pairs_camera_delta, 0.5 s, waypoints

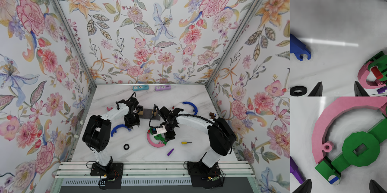R 137 276 849, -19 74 64, -21 -67 71, 75. L -70 221 879, 24 71 67, 95 -32 0, 41. Camera 892, 0 -63 -77

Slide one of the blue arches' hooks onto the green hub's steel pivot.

R: position x=-16 y=-10 z=+0 rotation rx=+1.3 ry=+20.3 rz=+17.4 grip=+1 | L: position x=-45 y=-5 z=+10 rotation rx=+12.4 ry=+17.1 rz=+19.7 grip=-1
